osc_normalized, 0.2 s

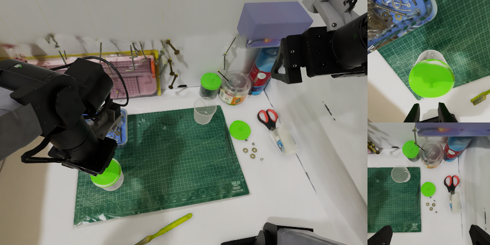R 280 -280 310, 48 -2 -88, 0 -100 2, 92. L 223 120 123, 0 1 -100, -45 -90 0, 23. Camera 50 -14 558, 50 -14 -85, -16 -98 6

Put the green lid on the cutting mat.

[0.000, 0.000, 0.000, 0.000, 0.000, 0.000, -1.00, 0.004, -0.011, -0.061, 0.000, 0.000, 0.000, 0.52]
